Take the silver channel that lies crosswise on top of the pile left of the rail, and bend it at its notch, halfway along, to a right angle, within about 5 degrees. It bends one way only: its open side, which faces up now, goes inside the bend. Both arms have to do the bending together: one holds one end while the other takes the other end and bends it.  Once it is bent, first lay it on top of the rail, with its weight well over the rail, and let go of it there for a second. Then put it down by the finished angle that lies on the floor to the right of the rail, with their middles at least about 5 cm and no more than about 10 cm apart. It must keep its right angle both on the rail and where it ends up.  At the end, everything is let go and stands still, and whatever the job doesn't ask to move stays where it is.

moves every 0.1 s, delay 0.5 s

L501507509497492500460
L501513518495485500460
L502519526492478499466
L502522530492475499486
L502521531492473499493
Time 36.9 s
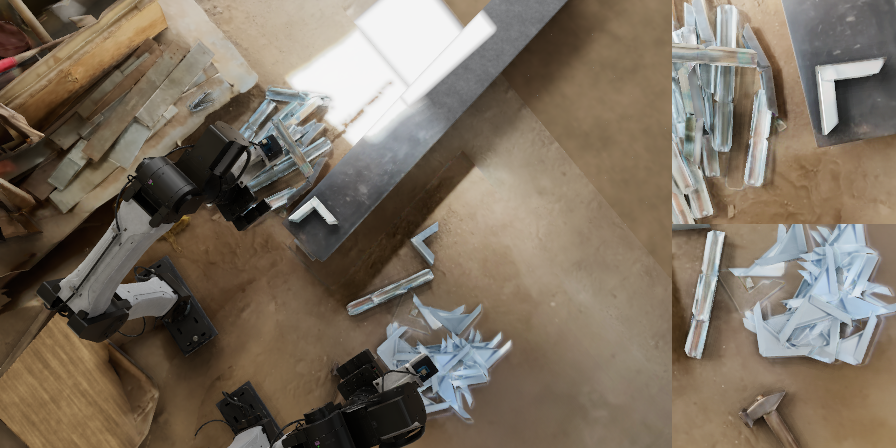C579 R523748231537589527558500419094 L464750315535591524557499418095

L502520531493473498500
L502520532493472498500
L502520532493471498500
L502520532492471499500
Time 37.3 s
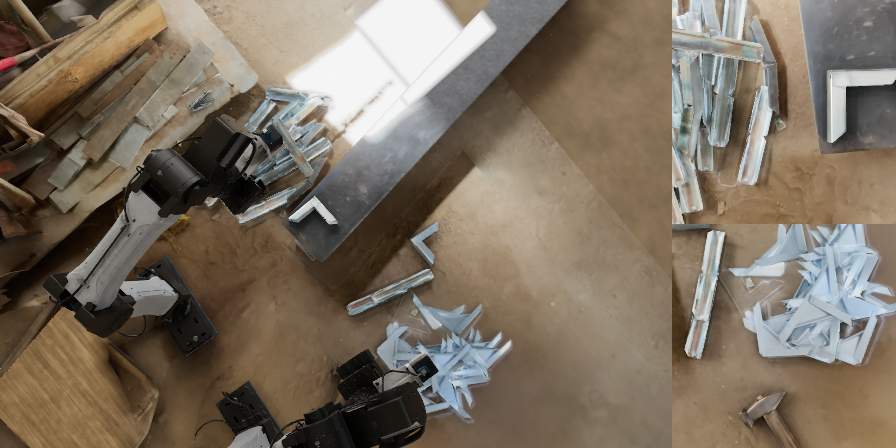C579 R523748231537589527558500419094 L464753318533592523565496424049

L501520532493471499500
L501517533493471499500
L501514534495471498500
L502512534495471498500
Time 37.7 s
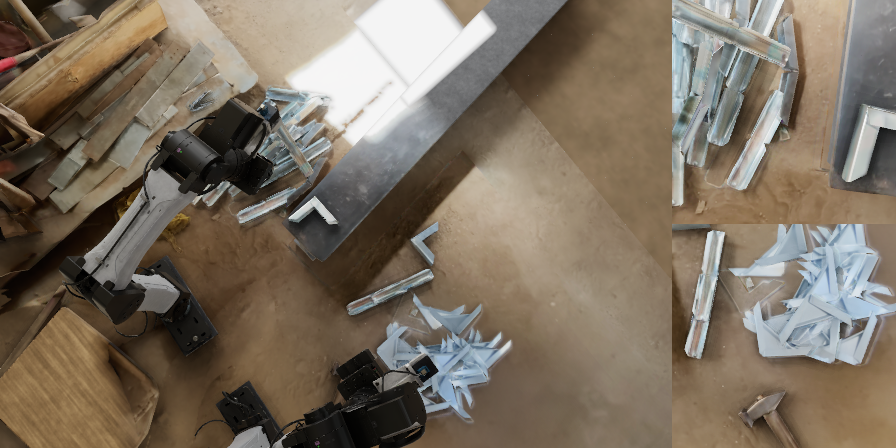C579 R523748231537589527558500419094 L465761327526594521583489446042

L501514533494472498500
L501515532494472499500
L500516532493472499500
L500517531493471499500
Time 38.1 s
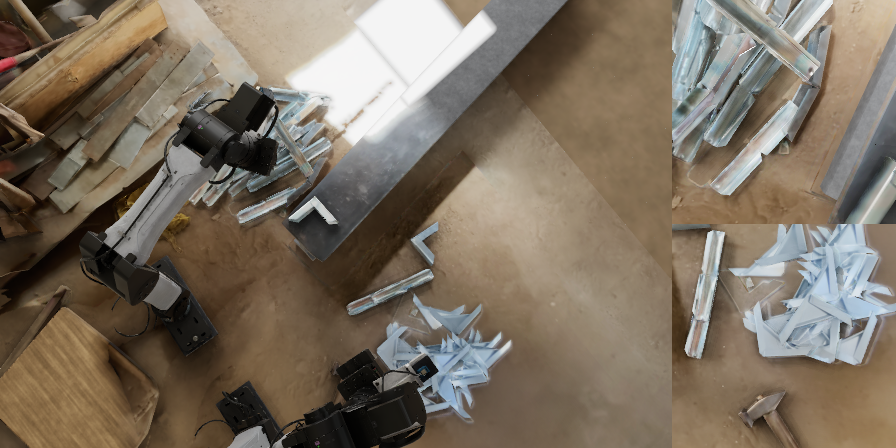C579 R523748231537589527558500419094 L465769334520596518594486468042

L499517531493471499500
L498511520495479500500
L498510518495481500500
L498508516495482500500
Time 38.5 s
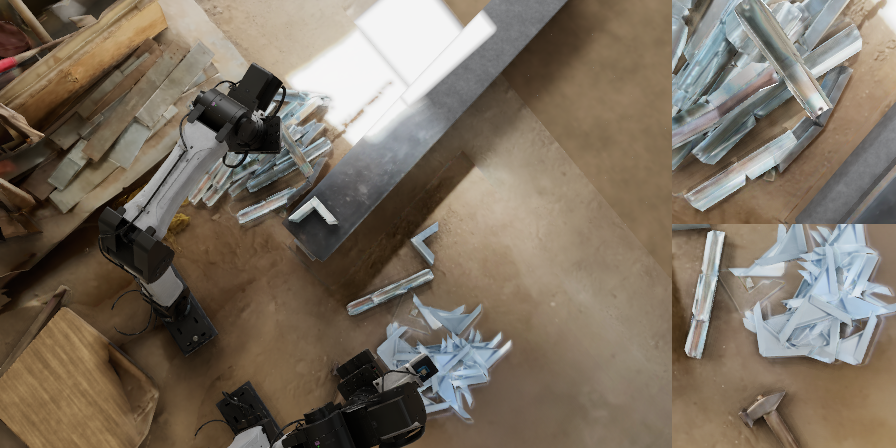C579 R523748231537589527558500419094 L466776345516598515599484498042

L497510517494482500500
L495510510494486501500
L495509506494488501500
L496506505495489501500
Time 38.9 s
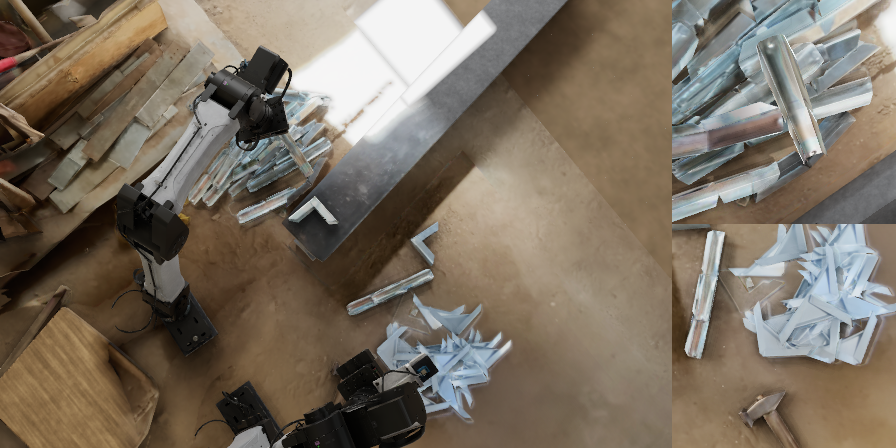C579 R523748231537589527558500419094 L467781353514598512596484521042

L497505507495490501500
L496507506495490501500
L495508505494491501500
L495508504494491501500
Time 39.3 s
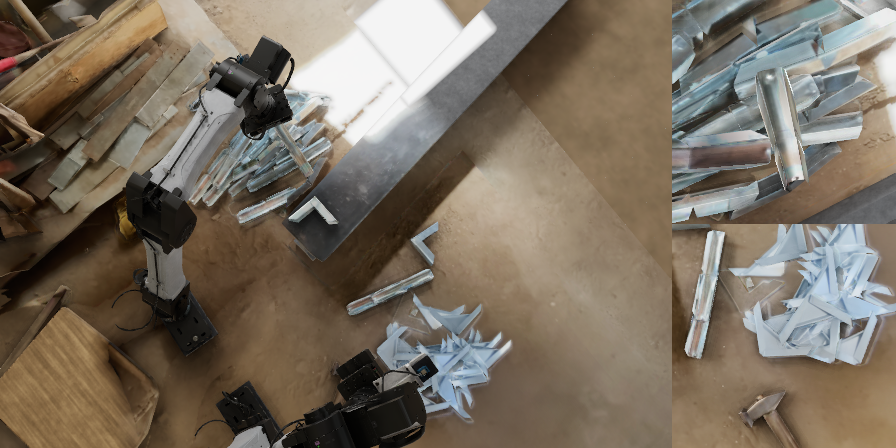C579 R523748231537589527558501419094 L468784358513598511591484537042

L495507504494492501500
L495505501495494501500
L495504498496496501500
L495502497496497501500
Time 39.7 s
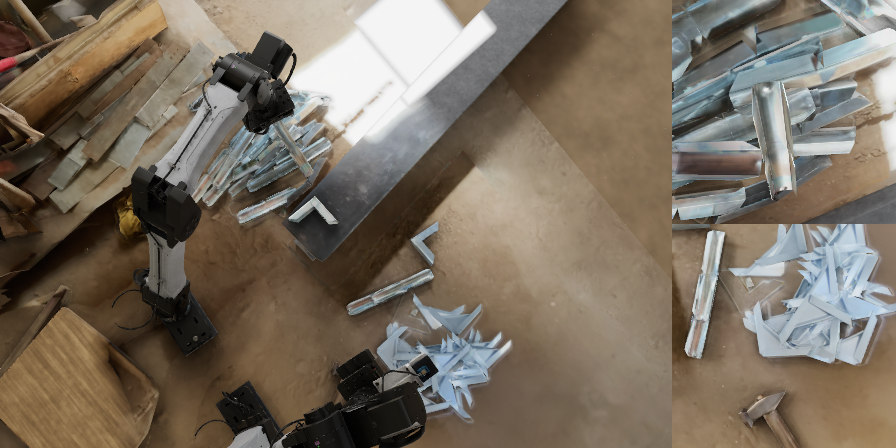C579 R523748231537589527558501419094 L469785361512599511588484545042

L495502497496498501500
L495502497497498501500
L495502498497498501500
L496503498497498501500
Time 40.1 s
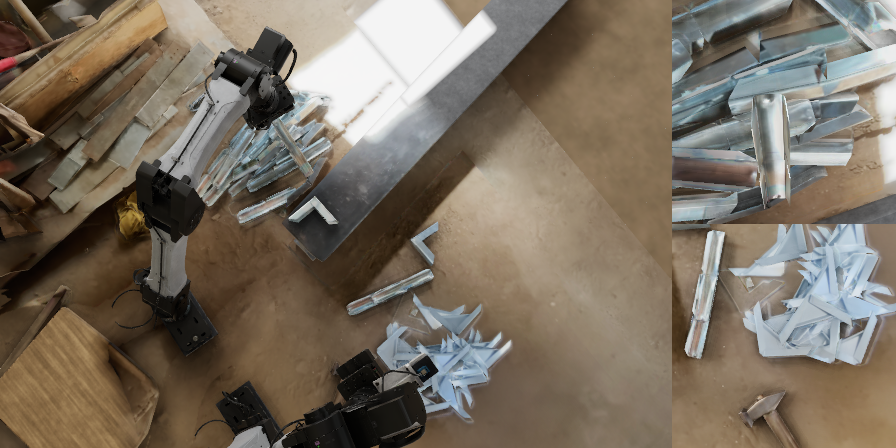C579 R523748231537589527558501419094 L468787363512599509585485550042

L498503499
L499502499
hold
hold
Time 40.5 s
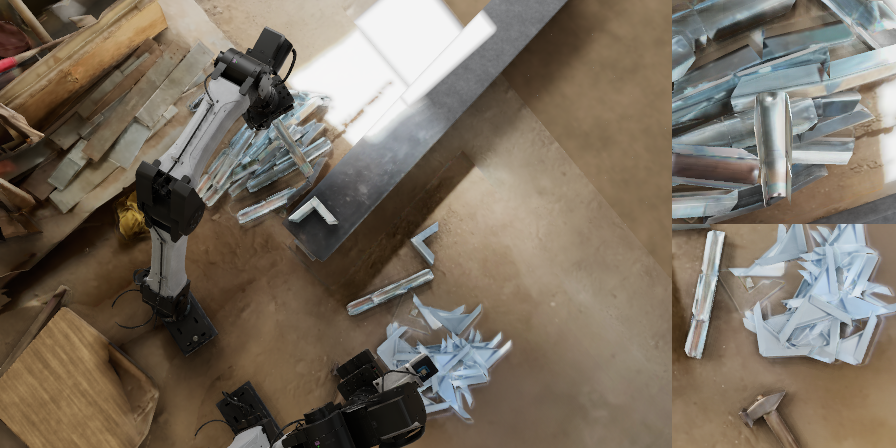C579 R523748231537589527558501419094 L468787363512599508585485551042

hold
hold
L501513503496501497500
L502528506490501495500
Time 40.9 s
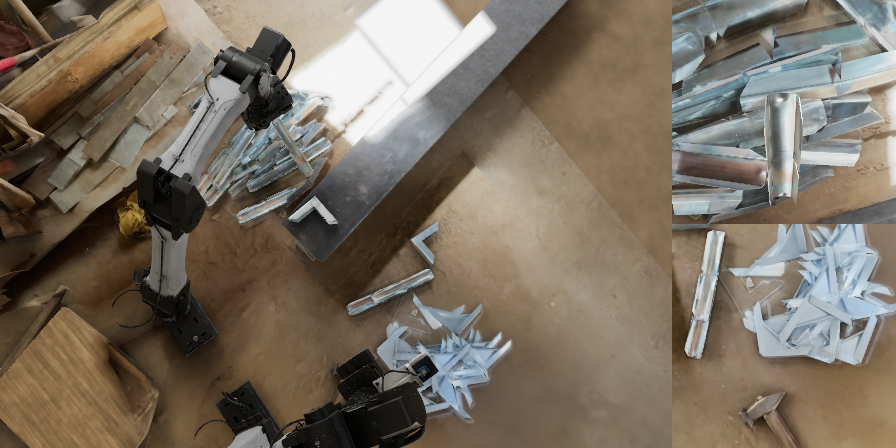C579 R523748231537589527558501419094 L467788362511599506584488553042

L502530506490502495500
L504535506488503494500
L506531503489504493500
L507526503490504492500
L506524500492504494500
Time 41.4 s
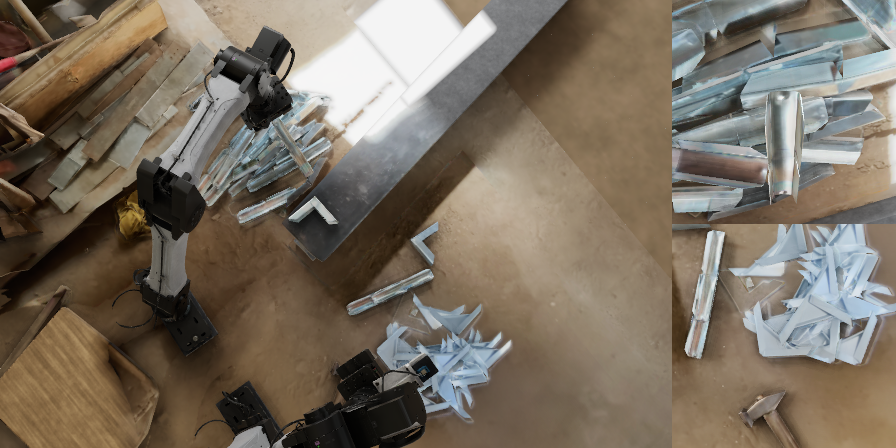C579 R523748231537589527558501419094 L467789362512599504583488554042

L506521497495504496500
L507516495498504497500
L507515496499503497500
L506515496499503498500
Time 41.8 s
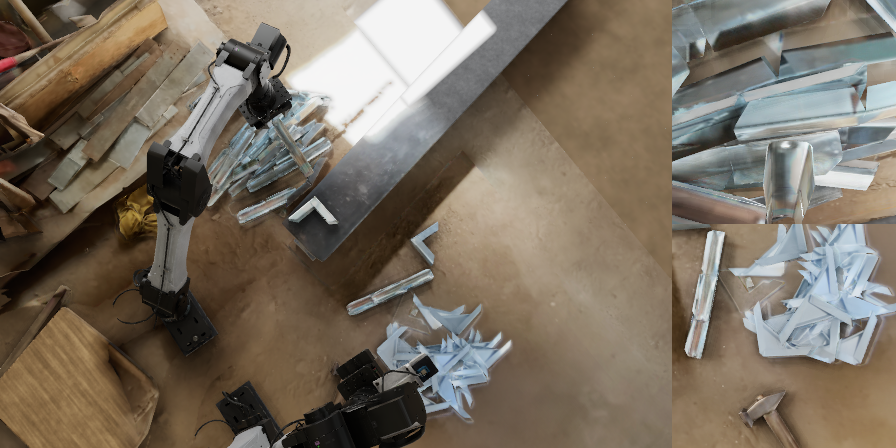C579 R523748231537589527558501419094 L467800365517598492582490556042

L506513497500503498500
L506513497500503499500
L506515496499503499500
L506514497499503499500
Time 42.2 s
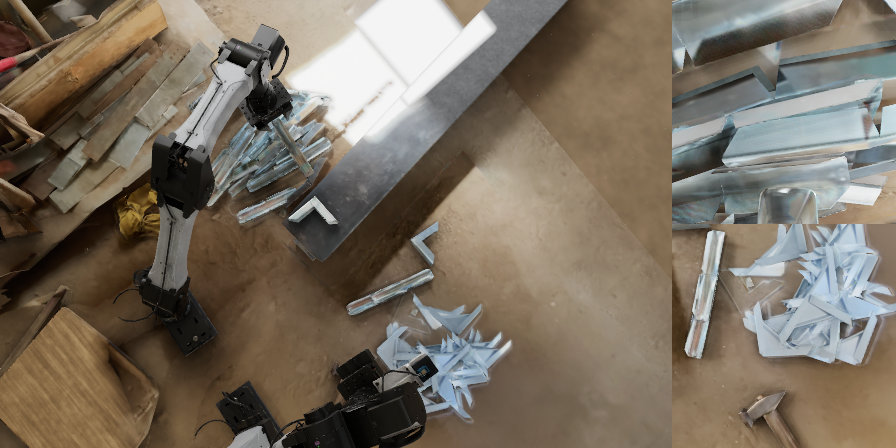C579 R523748231537589527558501419094 L468806365520597487582491556042

L505512497499503499500
L504512495498503499500
L503510495498503500500
L503509495499503500500
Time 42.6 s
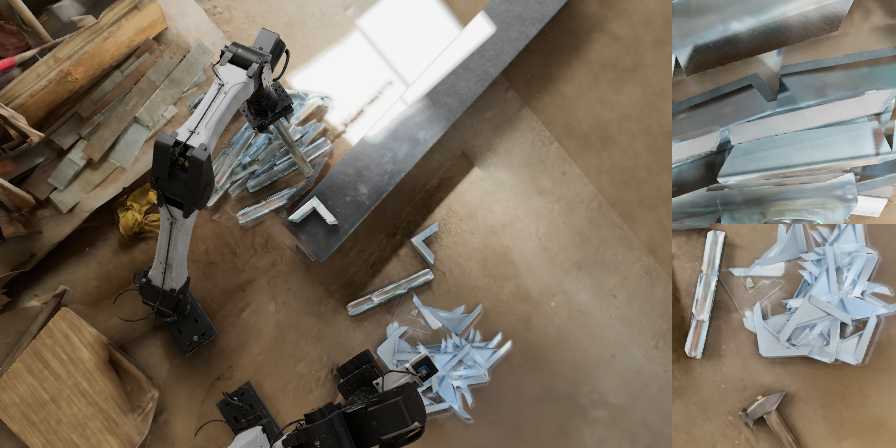C579 R523748231537589527558501419094 L468809365521597486582490556042

L503508495499503500500
L503508495
L502506496
L503503497
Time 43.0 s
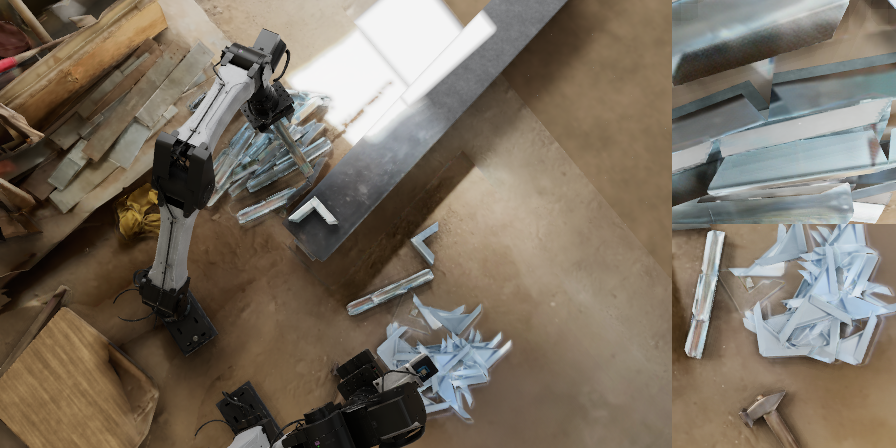C579 R523748231537589527558501419094 L469810366522597487582489556042

L503502498
L502501498
hold
hold
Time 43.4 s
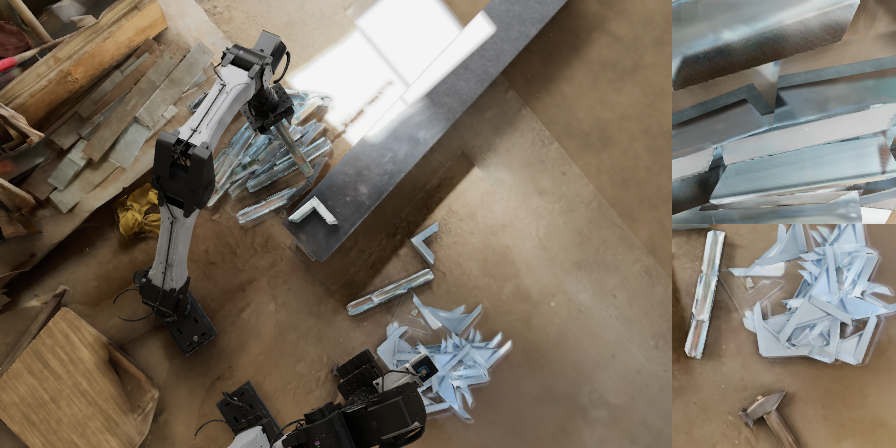C579 R523748231537589527558501419094 L468812365522597486583490555042

hold
hold
L499499501500499500495
L500499501500500500495
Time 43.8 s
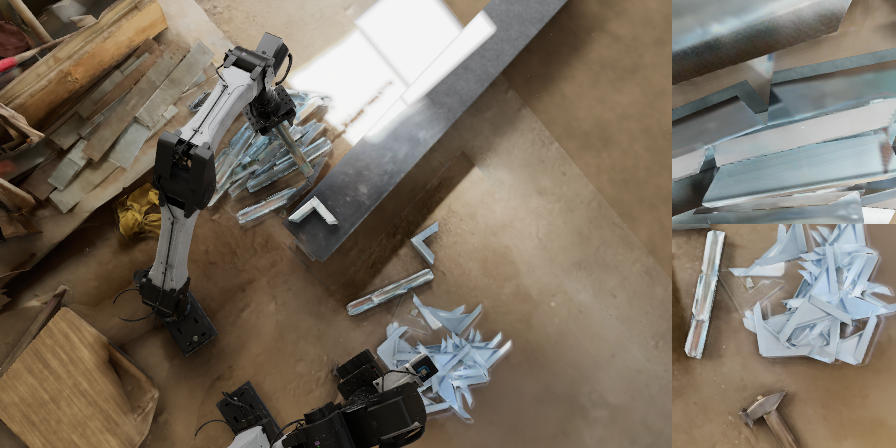C579 R523748231537589527558501419094 L469812365522596485584490554042

L500499500500500500491
L500499501500500500491
L500499500500500500491
L500499501500500500491
L500499500500500500491
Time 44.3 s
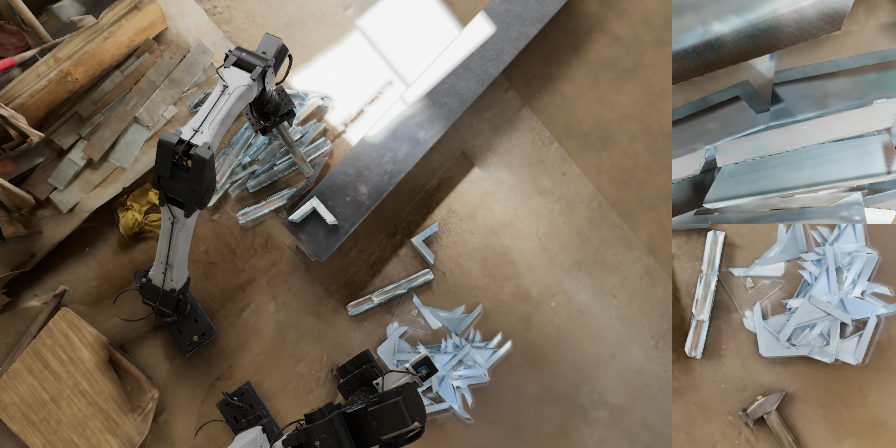C579 R523748231537589527558501419094 L469812364522596485584490554039

L500499500500500500491
L500499500500500500495
L500499501500500500495
R500502506500496500500 L503485501500500500495
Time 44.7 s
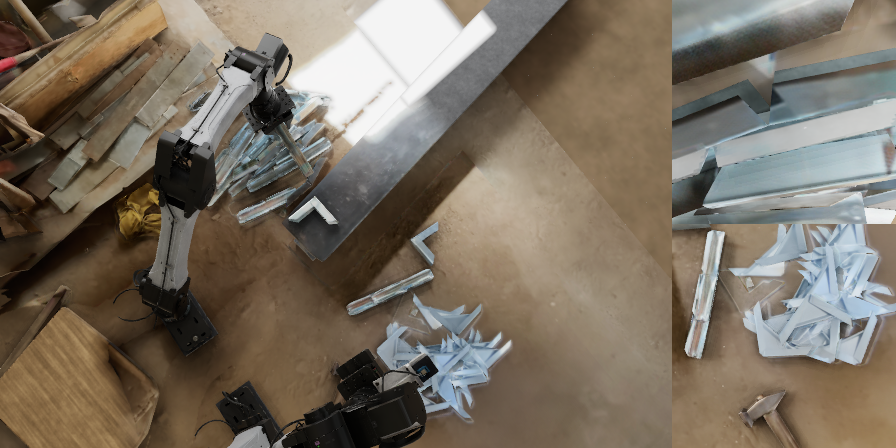C579 R523748231537589527558501419094 L469812364522596485584490554028

R500503512500492500500 L505470502500500500506
R500504518500488500500 L508457502
R500504517500489500500 L505466497
R500504522501485499500 L504471488498502495500
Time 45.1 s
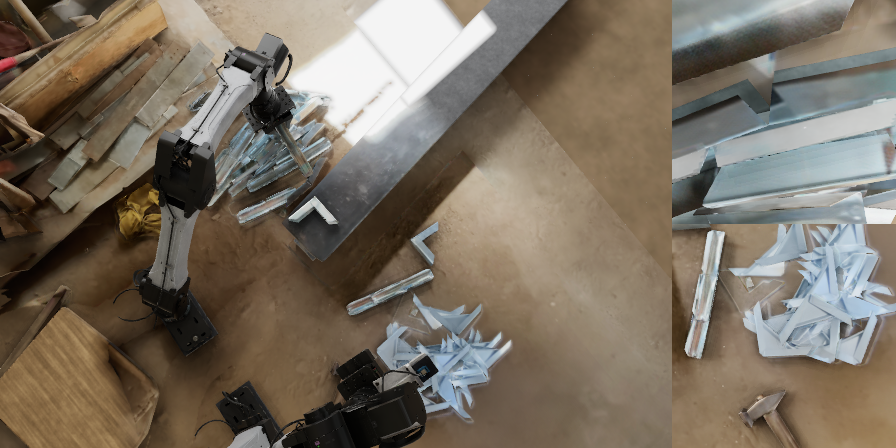C579 R523748231537589527558501419094 L469812364522596485584490554025

R500504526501482498500 L502475483497504489500
R501506533502478498500 L503469483500506483500
R501507536502477498500 L506453487506507477500
R502507536502476498500 L507443491511507473500
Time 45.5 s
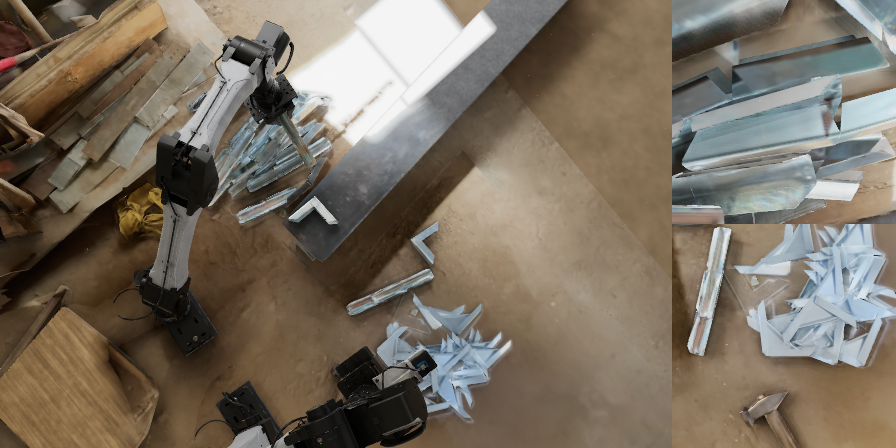C579 R523749233535589528562501421094 L472803368524597489584485553025

R501506536502476497500 L510443493514507470500
R501505536502476497500 L514451491514508470500
R501504537503475497500 L517459489513509470500
R501502537503475497500 L522463485513509470500
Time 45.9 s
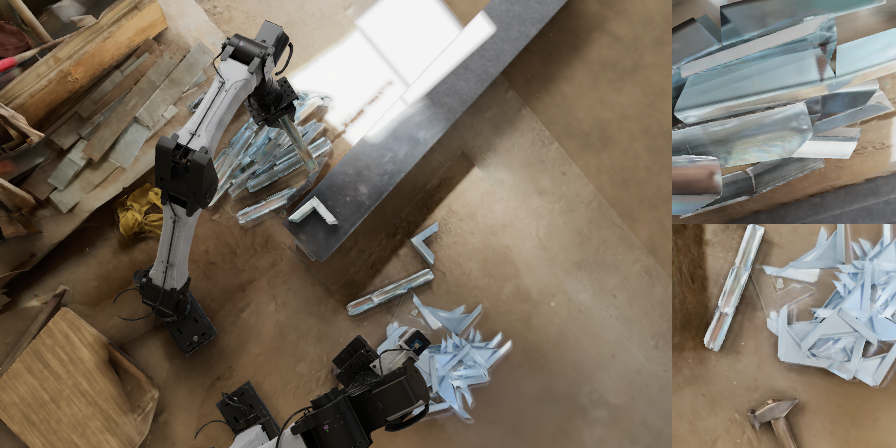C579 R522750239530590533573501432094 L473800363530594482584482551025

R501500538504475496500 L525464481514509469500
R500499538505475496500 L530467476515509468500
R499499537505475496500 L535468473516509468500
R499500537504475497500 L538471472516509467500
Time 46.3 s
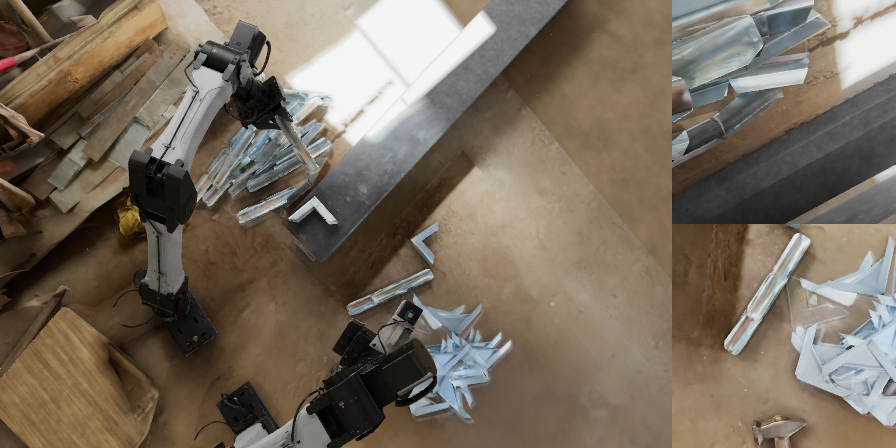C579 R522754249521590538586501450094 L474788358551585486580459544025

R499500537504475497500 L541472471516509467500
R498498528504481497500 L531472483513506474500
R496499526504481498500 L530471485514505474500
R495500527503480498500 L531469482514505472500
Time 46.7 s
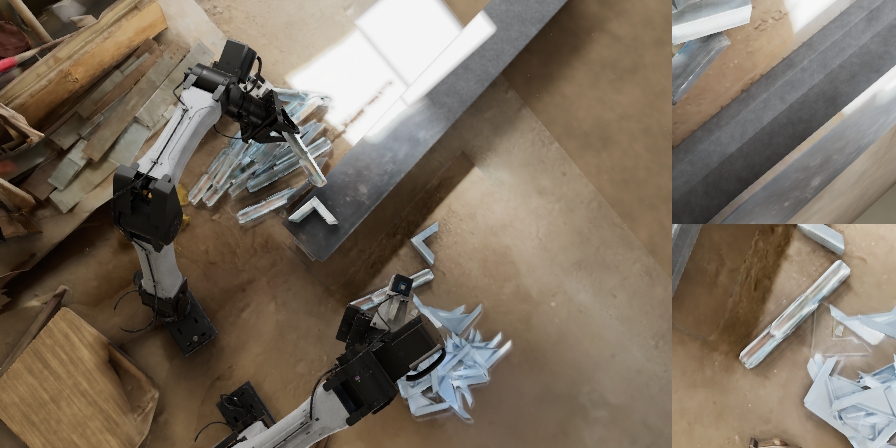C579 R522757257513590541595502467094 L478784351567573486571441538025

R496499524503484499500 L523473483512504476500
R494503525502482500500 L527470479512506474500
R493503525502481501500 L530467479514506472500
R494501521502484501500 L523469482513505476500
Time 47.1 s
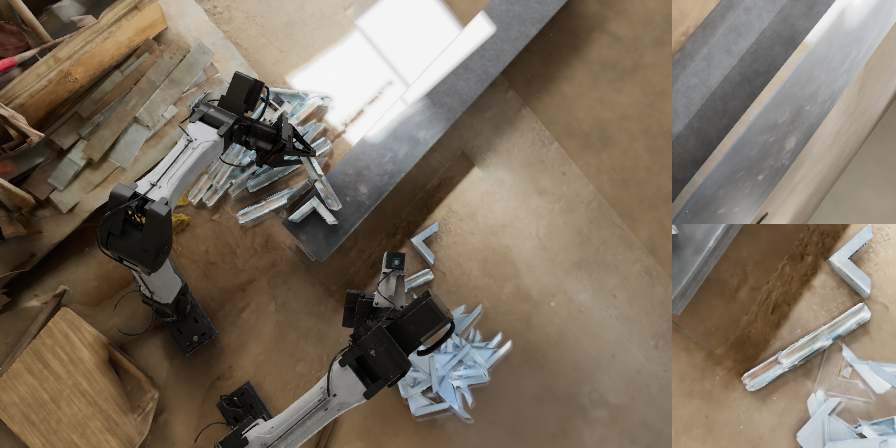C579 R522759267504589545599501490094 L488784340582555485557422528025

R492503521502483501500 L524467480513506475500
R491503519501484502500 L522463484514505475500
R491501520502483501500 L520467481514505475500
R491502516501487502500 L515469485512505480500
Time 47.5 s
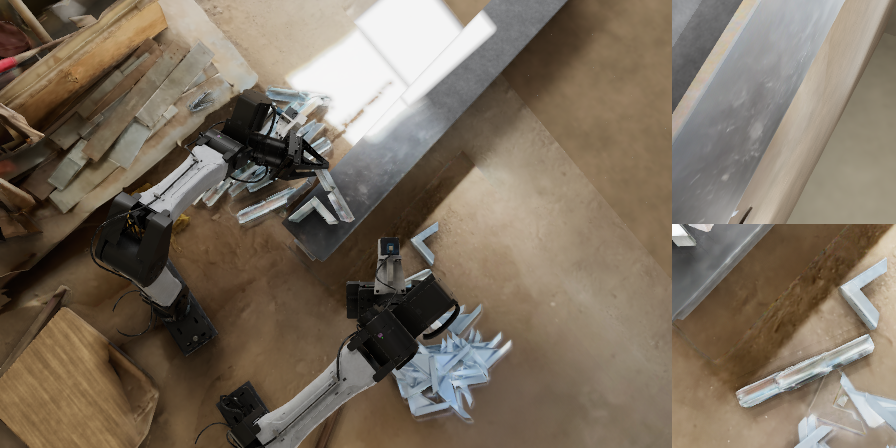C579 R523759274499589546600499505094 L495784333590540485543413522025

R490503512501489502500 L513471488511504482500
R491501511501490502500 L511476490510503484500
R492501511501490502500 L509482488508503486500
R492501511501491502500 L508484487507503487500
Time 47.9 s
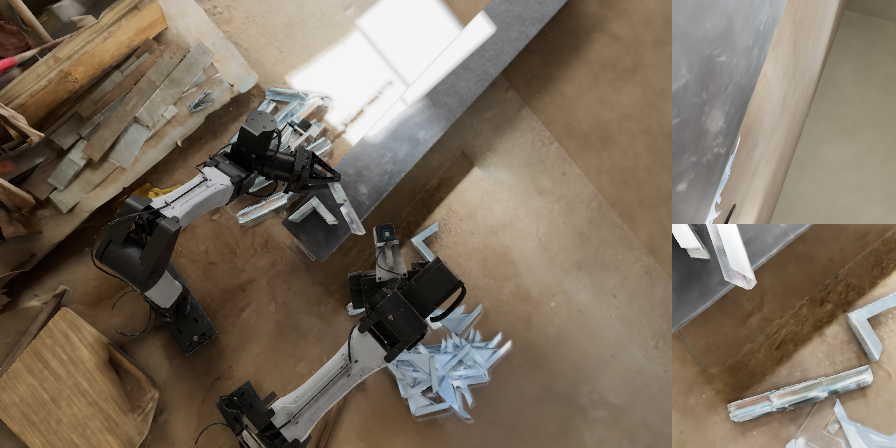C579 R523760279494588546599498517094 L501784327595528484531406518025

R491502509501491503500 L506483489508502488500
R491502509501492503500 L505483490508502488500
R492501509501492503500 L505484490508502489500
R492502509500492503500 L505486490507501489500
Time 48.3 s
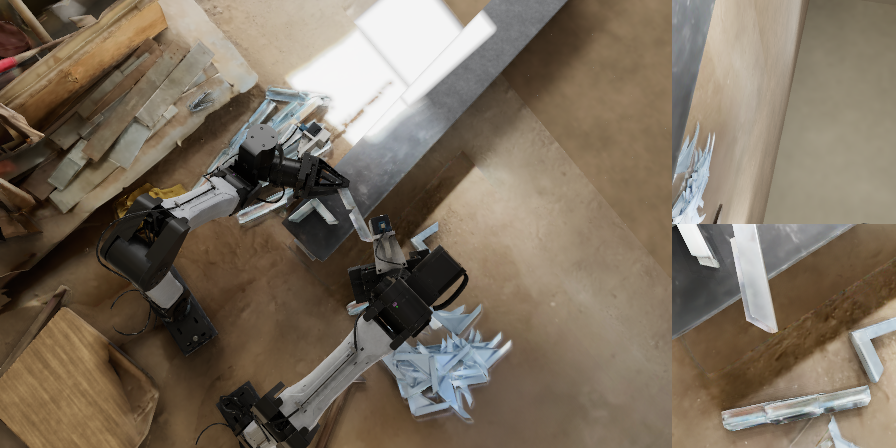C579 R523761283490588546596497527094 L506780323597515481517402510025

R492502508500494503500 L503486492506501490500
R491502505500495503500 L501486495506500492500
R491501503500496503500 L499486498506499493500
R492500503501497503500 L499487498505499494500
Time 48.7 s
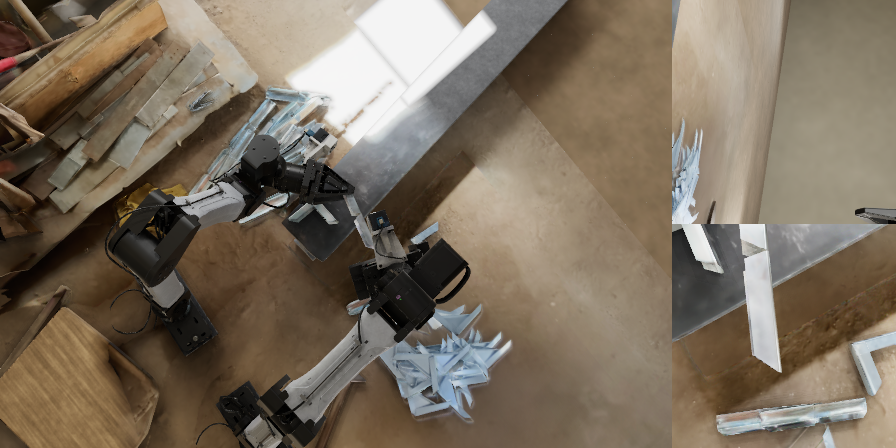C579 R523761285487588545595497533094 L509779320597509479511401508025

R492500503501497503500 L499488498505499495500
R493500504501497503500 L499489497504499495500
R493500503501497502500 L499490497504499496500
R496501503 L499490498504499496500
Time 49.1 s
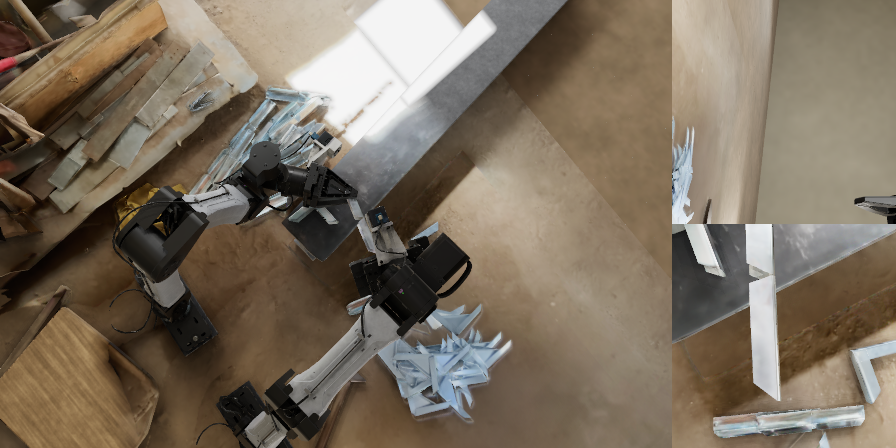C579 R523762287486588544593497536094 L510779318597505477507400506025

R498501501 L499491500503499497500
L499492500503500497500
L499494500
L499496500
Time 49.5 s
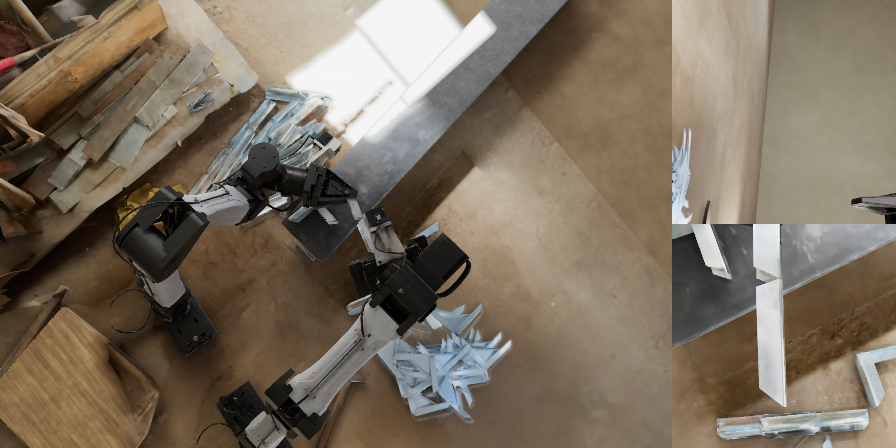C579 R522762287484588545593498537094 L510778317597504477505400505025

L499497500
hold
hold
hold
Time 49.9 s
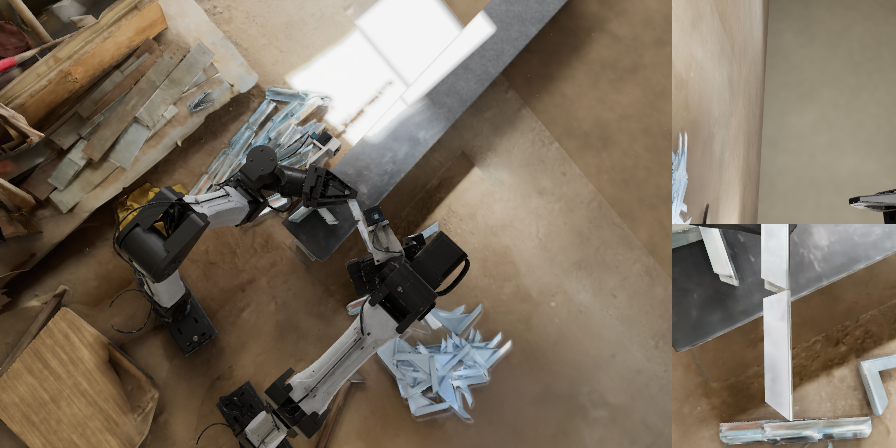C579 R521762288482587545592499539094 L510776317597502478502400503025

hold
hold
R496512507498500501495
R493521514498499501495
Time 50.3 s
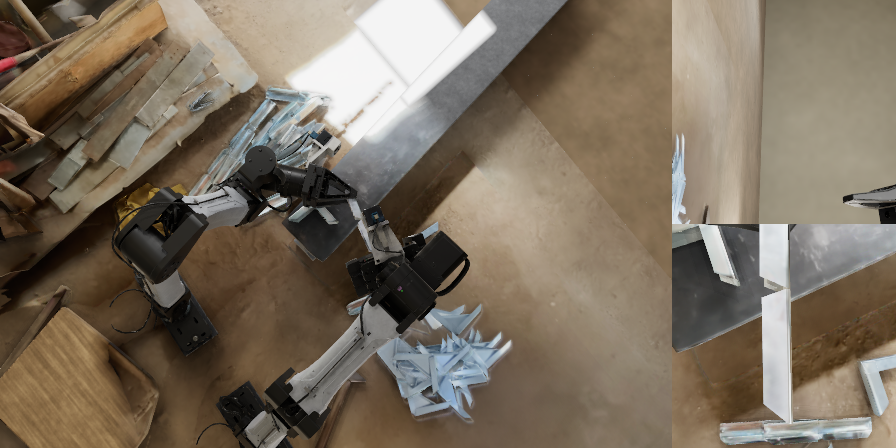C579 R521762288482587545592499539094 L510775317597501478501400502025

R492526518498498501491
R497517516499499499491
R502513514501501497491
R503512511501502497491
R502512510501503497491
R502506510502503496491
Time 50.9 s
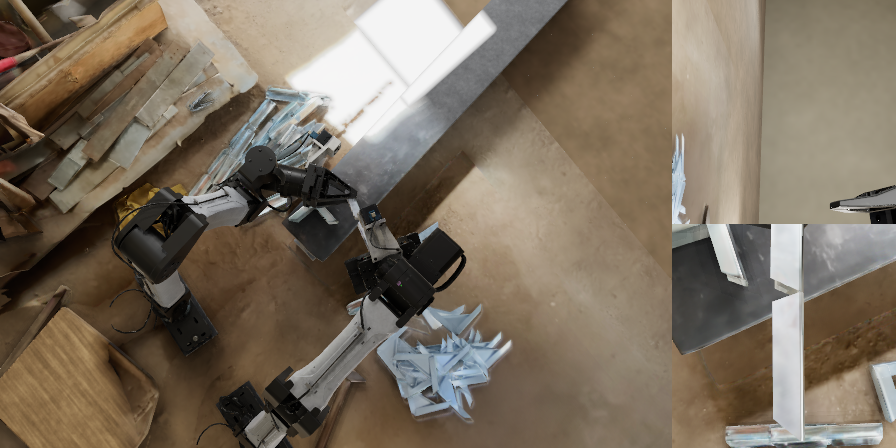C579 R518766289479588542591502541089 L510775317597501478501400501025

R503503509502503496491
R503500508502502496491
R503499507502502496491
R502500506502502496491
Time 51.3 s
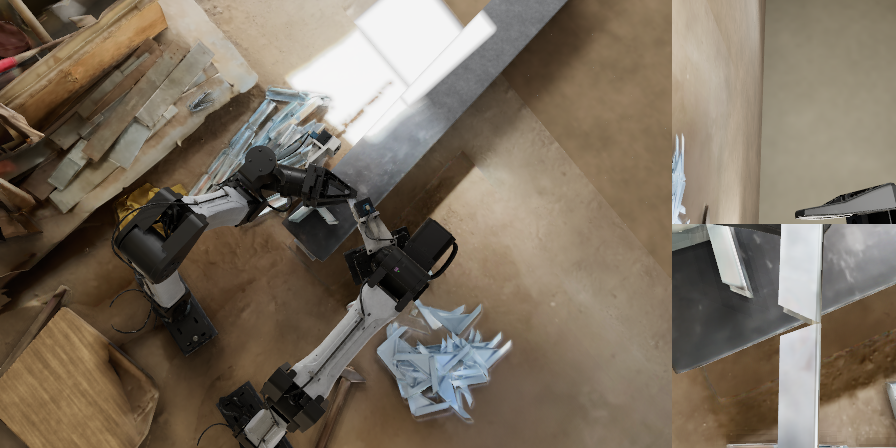C579 R516773292477588540590504543076 L510775317597501478501400501025

R501502505501502497491
R502499504501502497491
R503495504502502496491
R504494502502502496491
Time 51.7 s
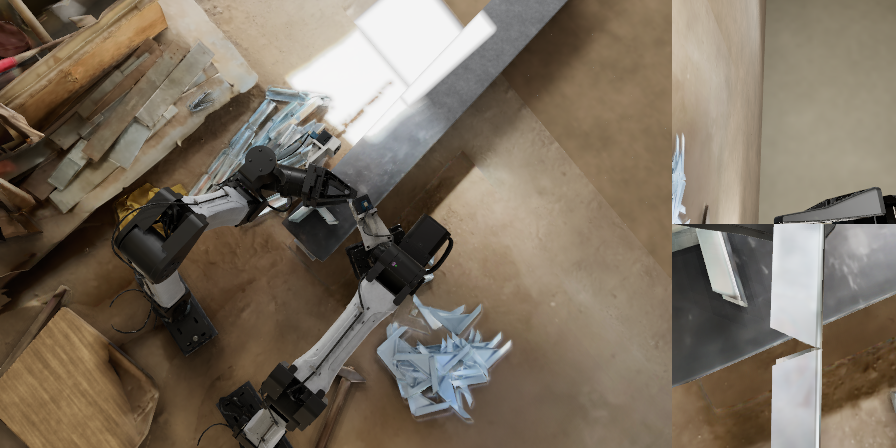C579 R516776295477588541591504542063 L510775317597501478501400502025

R503494502501502497495
R503493501501502497500
R503493501501502497500
R503493501501502497500
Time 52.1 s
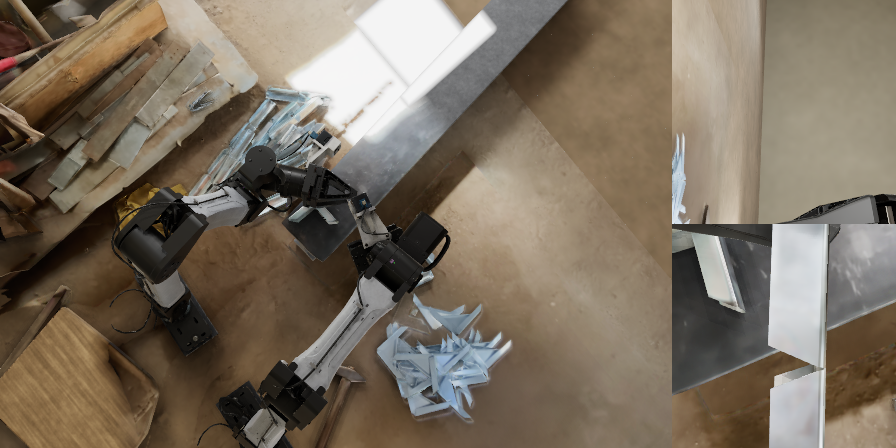C579 R515778296477588541590504542050 L510775317597501478502400502025

R502493501502501497500
R501493501502501498500
R500493500
R499495499
